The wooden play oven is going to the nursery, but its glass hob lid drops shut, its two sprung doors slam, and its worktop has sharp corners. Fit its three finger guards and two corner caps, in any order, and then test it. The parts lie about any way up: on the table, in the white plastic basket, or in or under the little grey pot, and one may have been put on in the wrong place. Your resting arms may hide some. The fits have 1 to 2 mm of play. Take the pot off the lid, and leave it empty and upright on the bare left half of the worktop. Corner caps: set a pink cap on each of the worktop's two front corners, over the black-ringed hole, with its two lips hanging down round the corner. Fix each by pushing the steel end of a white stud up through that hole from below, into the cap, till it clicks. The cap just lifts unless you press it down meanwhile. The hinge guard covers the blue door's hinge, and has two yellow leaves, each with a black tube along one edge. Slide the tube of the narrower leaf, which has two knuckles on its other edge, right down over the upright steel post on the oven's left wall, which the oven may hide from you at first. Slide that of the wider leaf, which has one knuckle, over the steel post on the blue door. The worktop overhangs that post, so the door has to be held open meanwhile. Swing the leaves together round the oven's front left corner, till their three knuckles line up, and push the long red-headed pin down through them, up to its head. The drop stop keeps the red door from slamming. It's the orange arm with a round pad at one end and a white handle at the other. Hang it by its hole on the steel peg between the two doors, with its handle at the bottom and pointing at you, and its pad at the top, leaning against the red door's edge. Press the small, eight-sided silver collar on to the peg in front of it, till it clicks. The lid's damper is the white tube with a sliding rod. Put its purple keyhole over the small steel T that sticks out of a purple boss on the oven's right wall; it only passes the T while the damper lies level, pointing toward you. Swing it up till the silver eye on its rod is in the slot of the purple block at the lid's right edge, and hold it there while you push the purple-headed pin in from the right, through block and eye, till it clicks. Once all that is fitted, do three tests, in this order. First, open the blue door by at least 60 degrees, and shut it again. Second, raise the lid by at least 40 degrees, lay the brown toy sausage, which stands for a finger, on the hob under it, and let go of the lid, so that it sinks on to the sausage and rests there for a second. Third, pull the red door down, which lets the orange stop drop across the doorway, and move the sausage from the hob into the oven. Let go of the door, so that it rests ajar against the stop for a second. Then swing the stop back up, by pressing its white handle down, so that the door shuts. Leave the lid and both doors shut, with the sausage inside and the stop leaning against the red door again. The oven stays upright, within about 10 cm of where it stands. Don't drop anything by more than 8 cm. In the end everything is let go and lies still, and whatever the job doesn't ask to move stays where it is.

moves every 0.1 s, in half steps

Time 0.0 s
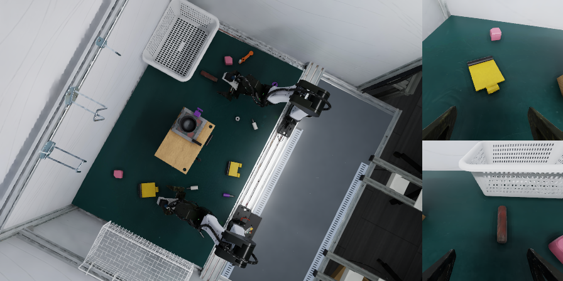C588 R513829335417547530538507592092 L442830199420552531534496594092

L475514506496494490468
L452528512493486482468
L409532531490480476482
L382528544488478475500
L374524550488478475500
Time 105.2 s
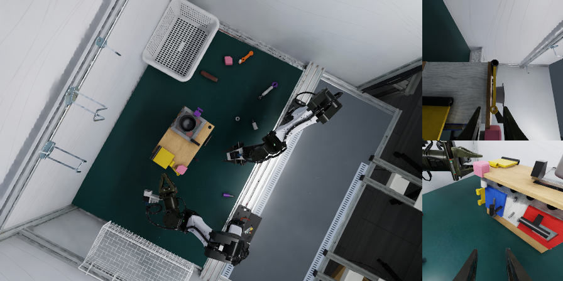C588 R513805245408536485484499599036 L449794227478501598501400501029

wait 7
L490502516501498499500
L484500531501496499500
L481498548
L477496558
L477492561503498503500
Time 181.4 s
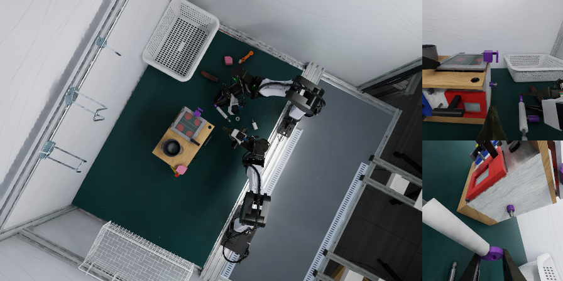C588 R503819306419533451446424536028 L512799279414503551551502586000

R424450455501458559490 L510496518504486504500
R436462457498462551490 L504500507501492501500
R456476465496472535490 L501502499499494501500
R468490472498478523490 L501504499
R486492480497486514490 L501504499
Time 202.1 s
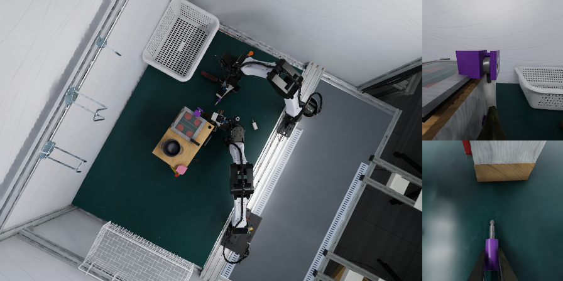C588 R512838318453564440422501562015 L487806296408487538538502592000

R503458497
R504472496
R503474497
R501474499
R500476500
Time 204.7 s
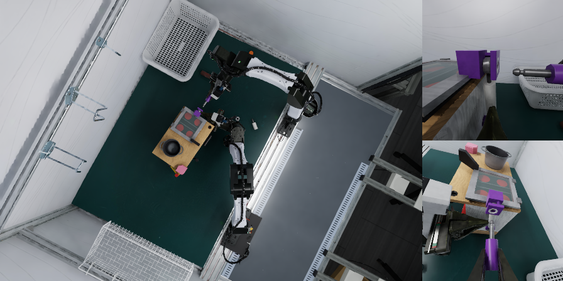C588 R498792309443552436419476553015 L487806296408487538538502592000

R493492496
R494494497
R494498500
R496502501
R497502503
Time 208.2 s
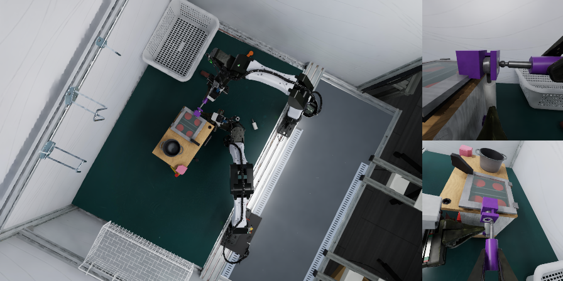C588 R494791307441552438421477556015 L487806296408487538538502592000

R498500482500494503490
R498500482500494503490
R498500482499494501490
R498500482499494501490
R508500489499494501490
R515500495499492501490
R520502500499492501490
R517500500497494500490
R511498503
R509498506
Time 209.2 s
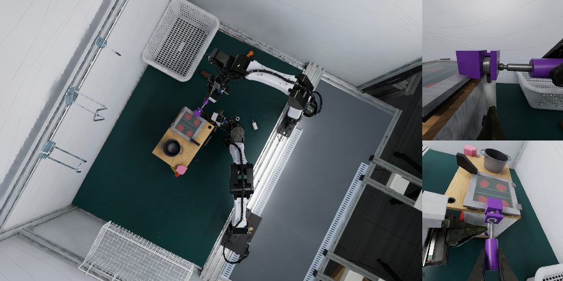C588 R495791306443552437419475553015 L487806296408487538538502592000

R507498507
R507498507
R507498507
R506498508
R504498507
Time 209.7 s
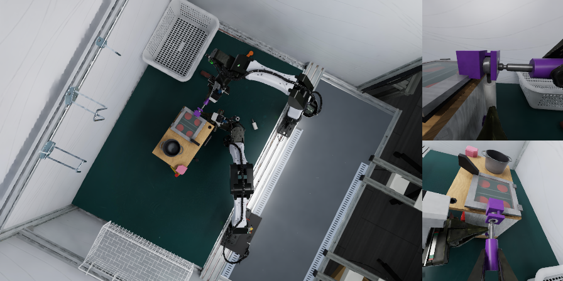C588 R496791305443552436419475553015 L487805296408487538538502592000

R502498507497502500490
R499498507
R493500504
R487500499
R487500499
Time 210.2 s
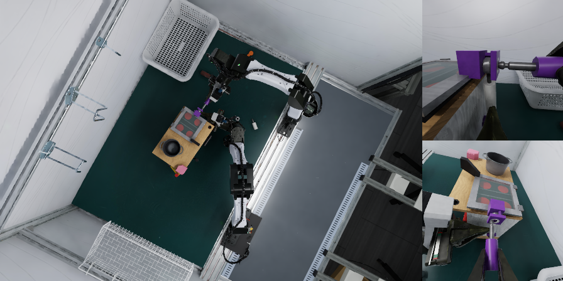C588 R496790305443551435418477553015 L487805296408487538538502592000

R486502495
R486502489
R487502487
R487504487
R487504487
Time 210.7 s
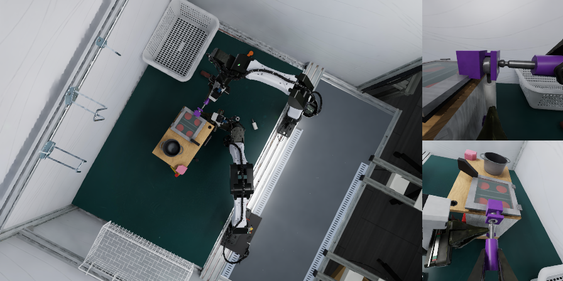C588 R496790305443550435419479555015 L487805296408487538538502592000

R487504487
R487504487506500503490
R490504487
R493502490
hold
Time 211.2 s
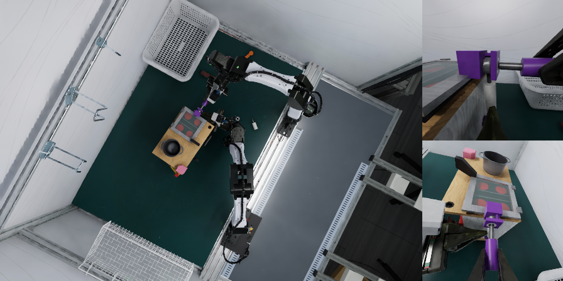C588 R494791304442551436419477554015 L487805296408487538538502592000

hold
hold
hold
hold
R494498492
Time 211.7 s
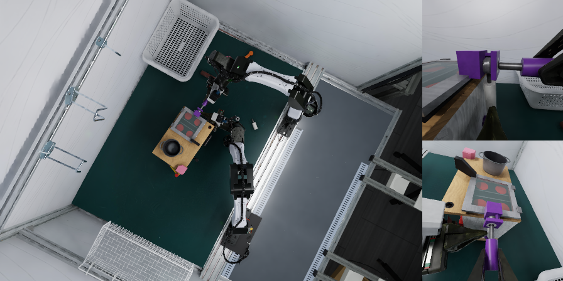C588 R494791304442551436420477555015 L487805296408487538538502592000

R487498487501502501490
R483498486
R484498488
R491498494
R494498494
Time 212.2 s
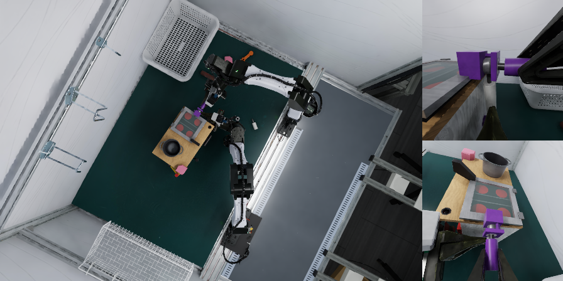C588 R492791301442551437420476554015 L487805296408487538538502593000

R494498492500500500490
R491500486
R493500487
R496500493
R499500496
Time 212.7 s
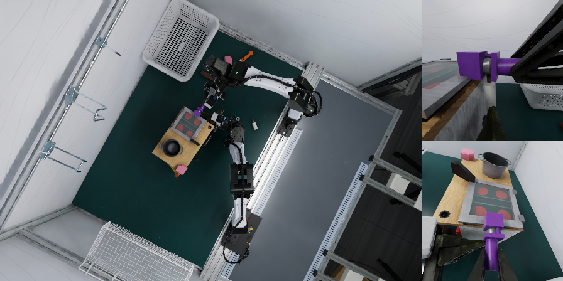C588 R491791300442552437420476555015 L487805295408487538538502593000

R499500496
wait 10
R499500499499498501514 L501500499
R499500499499498501512 L500498497503498500500
R523492508497496497510 L520500486
R550486535497498492500 L541502475506496500500
R553470560498504493500 L560512472500498500500
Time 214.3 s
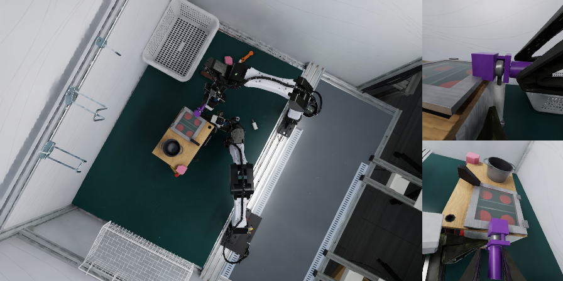C588 R492790297444551435418475551027 L486805293407487534534499594000

R552456578499510496500 L583524486490508502500
R530468582497528497533 L605522510463524506500
R513482579496542499533 L612514528444536512500
R513504576490560493518 L621492533431550514500
R513518587488576489500 L629480536424560513500
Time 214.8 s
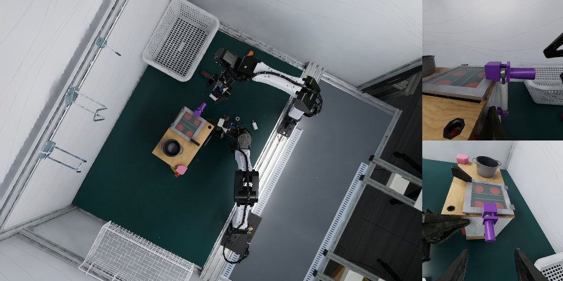C588 R497787306437549440425479563059 L493800287407490535535507594000

R516530602488586483500 L622492529427566504500
R516530610488592483500 L611514524431568497500
R516532613488594483500 L591546510433568488500
R520536614488596483500 L581570500432570481500
R523538614491596483500 L569580486433570474500
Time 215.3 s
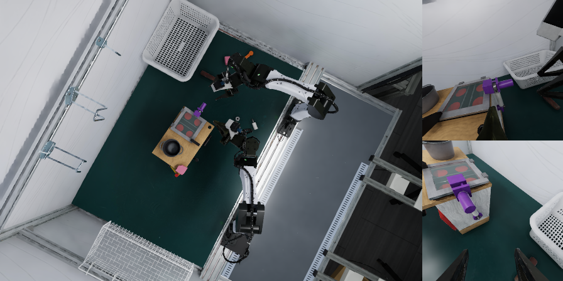C588 R503797317422555470463497593059 L502784282421505561560528575000

R527538616491598483500 L559580474434570467500
R530538615491598483500 L555580461434570462500
R533536615491598483500 L559586451433572457500
R536536613493598485500 L560590441431576453500
R539538607493596485500 L563592432430578449500
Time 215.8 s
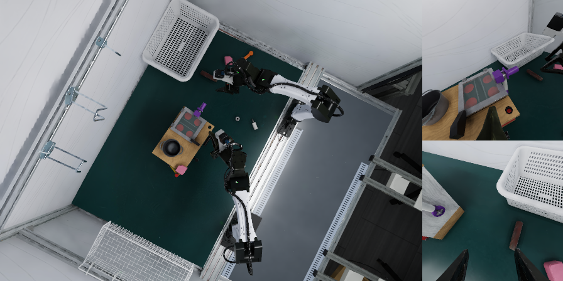C588 R508806330424565504512508599059 L497780269442531575581529551000

R543538600493596485500 L565584427431578445500
R546536600493596485500 L571566427435578443500
R548538600494596483500 L570544431442578444500
R553548598491596480500 L567534428448576444500
R557556594490594476500 L560532441454568450500
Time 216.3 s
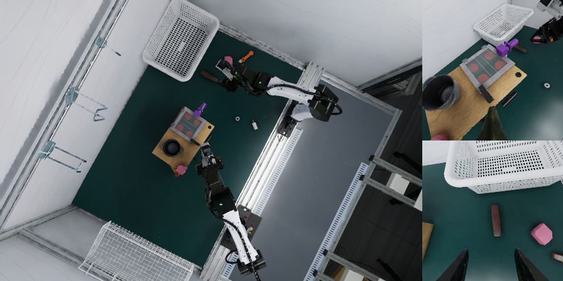C588 R513815340440574530557513581059 L490777253470559575596517524000

R557550591491594475500 L559530454461560454500
R555538590494594477500 L558538481468550461500
R557534588495592479500 L554544496474540466500
R561538584495592476500 L555546509481534473500
R562538582495590473500 L554540519485528478500
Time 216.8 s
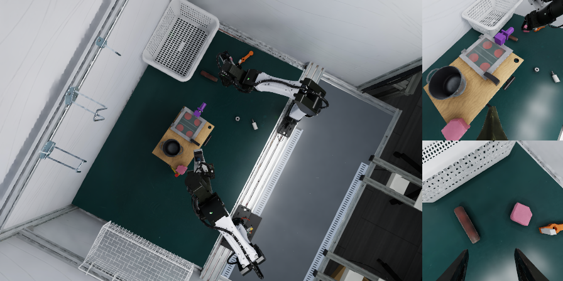C588 R517824349468584543589511544059 L487774246484568571599510513000

R559534580497582475500 L556536523490526479500
R556528577498572476500 L554536525491524480500
R551518568502556480500 L554536525491524480500
R542510566507542484500 L554538525491524480500
R541502556508528486500 L554538525491524480500
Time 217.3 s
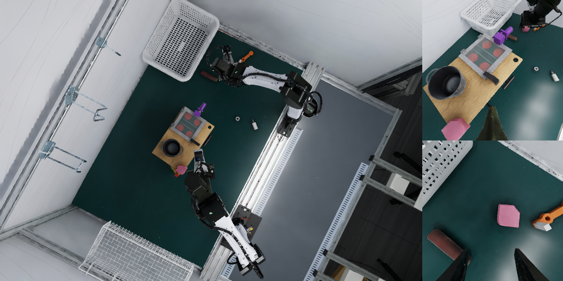C588 R519830355487589544599507516059 L488774246485569571599509512000

R538498547511520486500 L554538525491524480500
R539496543511516486500 L547532520493520482500
R537496542511514486500 L541520515494516486500
R537496542510514487500 L528504508500510492500
R535496542510514487500 L514496503501506496500
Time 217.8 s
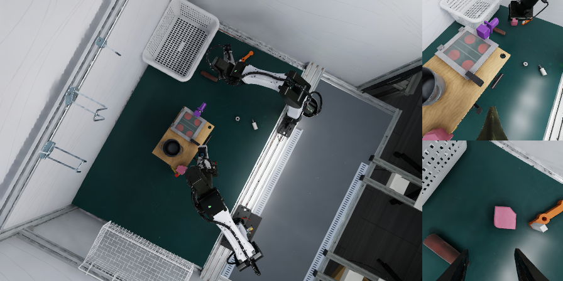C588 R520830357490589545599505512059 L493779249497573569600501503000

R530496538511512488500 L504496501
R522496524508508491500 L499496501
R513498513506502494500
R506498506
R501498504
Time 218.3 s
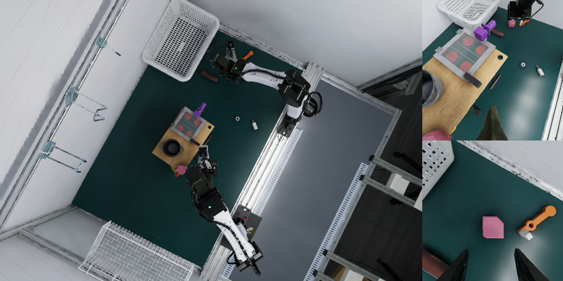C588 R523830361496587549600500508059 L494779249498572569600501502000

hold
hold
hold
R493512510501498501500
R488526521503498506500
R488538530
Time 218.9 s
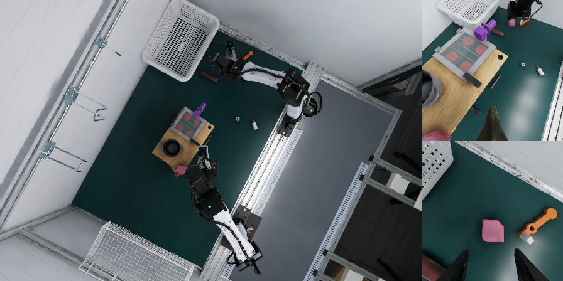C588 R523831363496587550600500507059 L494779249498572569600501502000

R491546533501500504500
R496554527
R502558521497500500500
R503544508
R501528499496500499500
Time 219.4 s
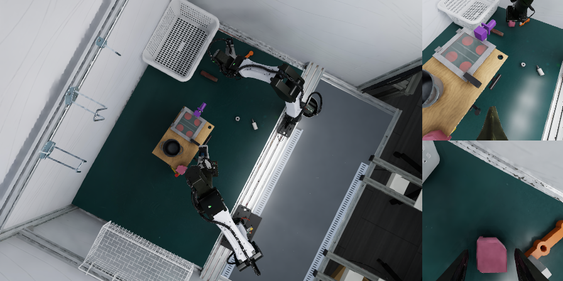C588 R524839369498587550600500505059 L494779249498572569600501502000

R500516492
R497512492
R497510492
R497510492
R497510492
R497508492
R498508493
R500506494
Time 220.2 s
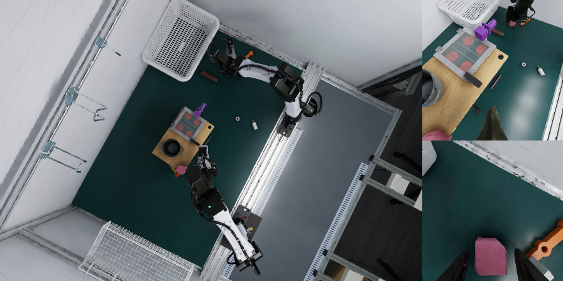C588 R524840369498587550600499505059 L494779249498572569600501502000

R500506494499498501460
R500506497499498501460
R499502499499500501460
R500502497499500501463
R500502497500500500463
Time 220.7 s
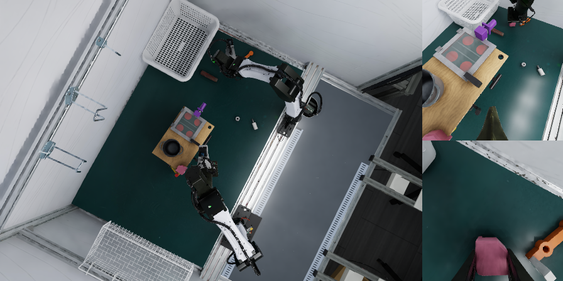C588 R524840368498587549600500506038 L494779249498572569600501502000

R500502497500498500463
R500466497
R501432499
R501432499
R499434501
R496446504
R497456506
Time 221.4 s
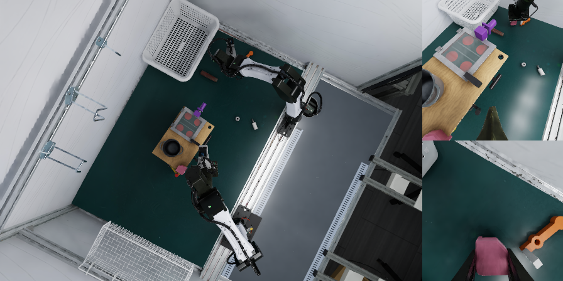C588 R525837367499588547600498506038 L494779249498572569600501502000

R494458509504500504490
R492460509506500506490
R493472507504500504490
R499488504
hold
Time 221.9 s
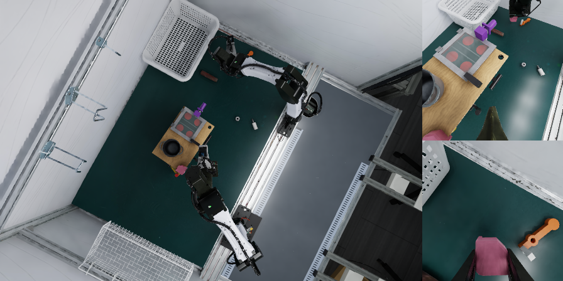C588 R523831368496587548600501506038 L494779249498572569600501502000

R503504500
hold
hold
R500504503
R500504503
R501504501
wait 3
R494492480499480496490
R488482458496458493490
R483462425493434490490
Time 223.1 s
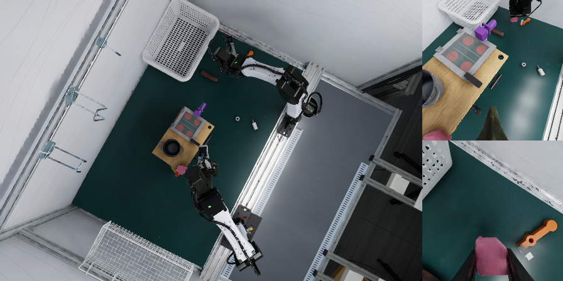C588 R523831366495588548599497515038 L494779249498572569600501502000

R476444396490418493490
R473434384487412493490
R477438380486410492490
R484448379484410490490
R488452374484410488490
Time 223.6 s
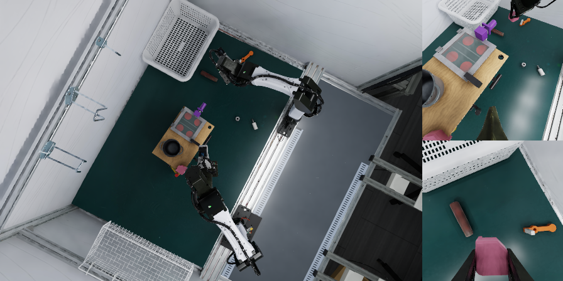C588 R518816348476589538579495561038 L494779249498572569600501502000

R487450373483408489490
R485444374483408489490
R482434377484408493490
R485430377483408495490
R488430374483408495490
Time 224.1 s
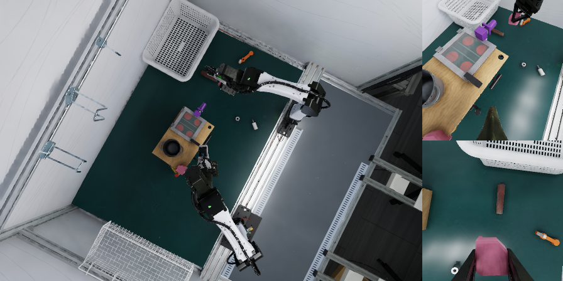C588 R514805329467593517536496593038 L494779249498572569600501502000

R491430374483410492490
R491432374483410492490
R491440374483410492490
R488460377483408492490
R487470376483408495490
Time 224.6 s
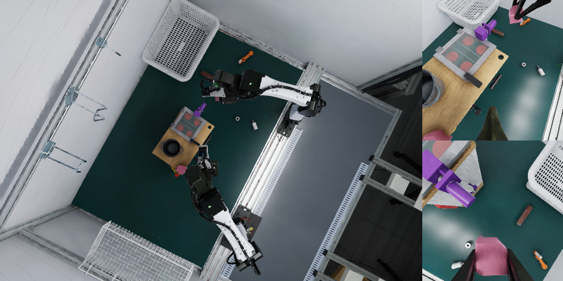C588 R508789310463593496484498599038 L494779249498572569600501502000

R482478377483408500490
R478482376485408507490
R478496376483410512490
R478506376483412514490
R483514386485420513490
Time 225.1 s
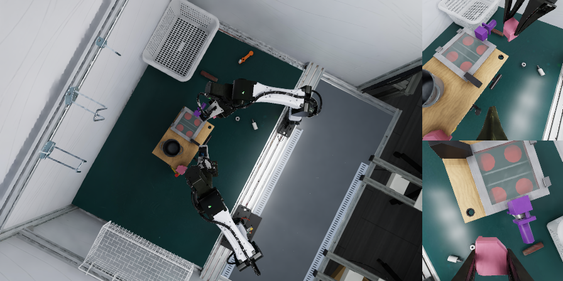C588 R503787291467591475437498578038 L494779249498572569600501502000

R481514396485430513490
R483508420485448510490
R486504437485464507490
R489500456486478503490
R495498465486486503490
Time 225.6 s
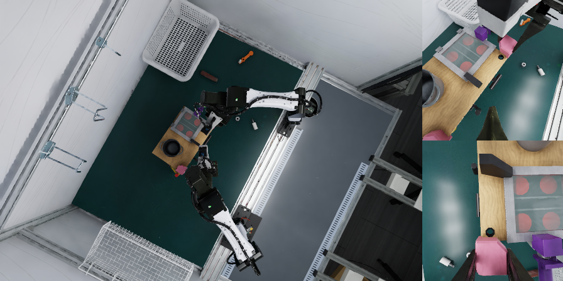C588 R501789281471590467420496560038 L494779249498572569600501502000

R497498469486490500490
R500498472486492500490
R500500472487492499490
R500500472487492499490
R500500475487494499490
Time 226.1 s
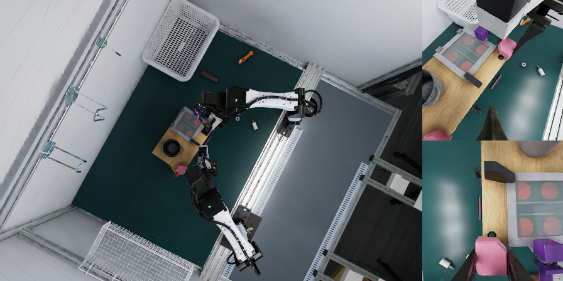C588 R501789279471589464419497558038 L494779249498572569600501502000

R498500482490496499490
R498500490493498499490
R499500496
hold
hold
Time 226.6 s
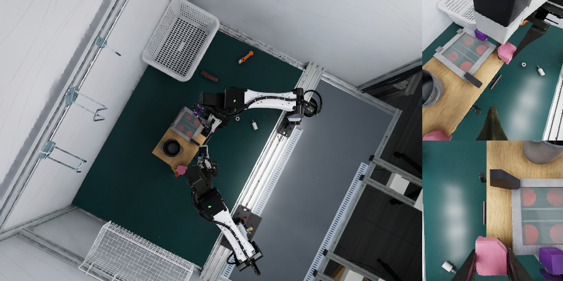C588 R501789277473587459418501557038 L494779249498572569600501502000

hold
hold
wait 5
R499514501500498503490
R494524500497498506490
R493528502497498506490
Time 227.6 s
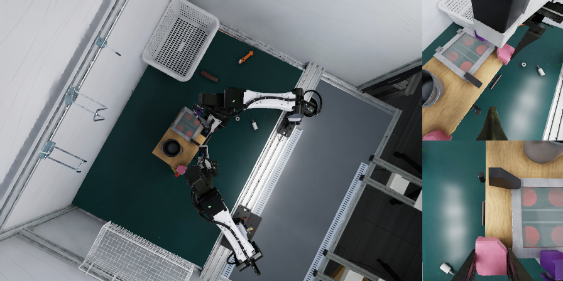C588 R500791277472587459418500557038 L494779249498572569600501502000

R501516501496498504490
R504498501499500504490
R510496501
R510496501
R507496501
R501496501
R497498500
R492496500
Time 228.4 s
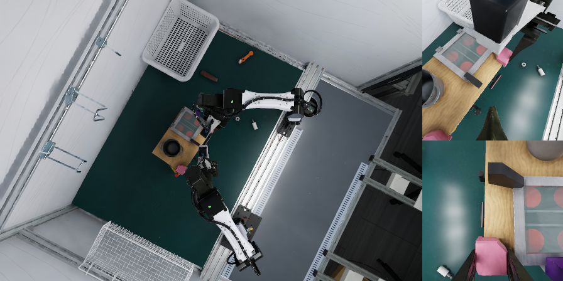C588 R500793277472587458417500556038 L494779249498572569600501502000

R493496502
R493498502
R496502501
R496500501
R497504503
R500508503
R499506501
R500506503
R500508503
R500508503
R500508503
R499506501
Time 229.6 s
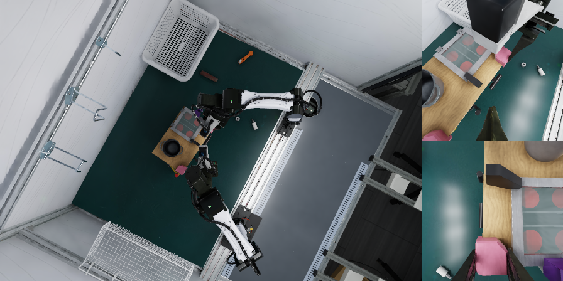C588 R499793277472587458417500556038 L494779249498572569600501502000

hold
hold
hold
hold
hold
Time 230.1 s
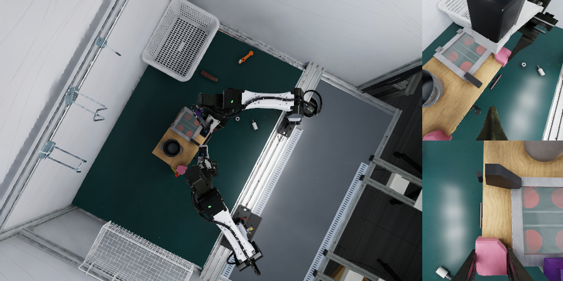C588 R499793277472586458417500556038 L494779249498572569600501502000

hold
R500502500500500500514
R500502500500500500509
R501502501500500500509
R496498504
R497496503
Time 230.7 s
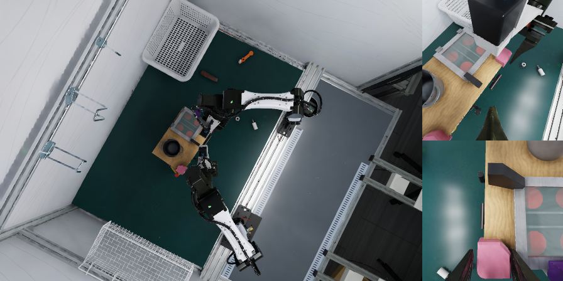C588 R499794276473586457417501556047 L494779249498572569600501502000

R497496503
R497496503
R504492507501500501500
R510486510501498499500
R519480512501498496500
R526476514501498493500
R530452526501502493500
R533432538498504493500
R527452535497524492493
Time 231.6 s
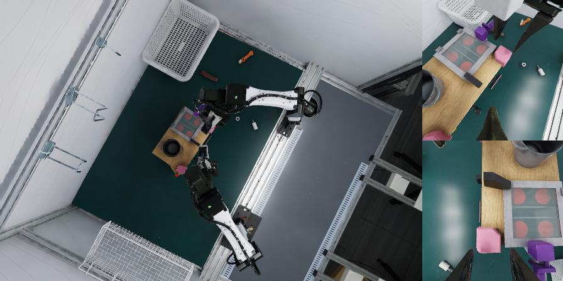C588 R500786280469586459418498557047 L494779249498572569600501502000

R526492525496542487493
R548542511492560473500
R558546506491574472500
R564538500491580475500
R564536498491582478500
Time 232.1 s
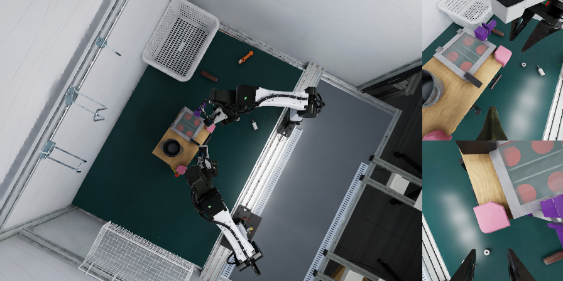C588 R510792284469590469446510584041 L494779249498572569600501502000

R562540499491584475500
R564546500492584473500
R562548502492584473500
R565552502492584473500
R565550502492586473500
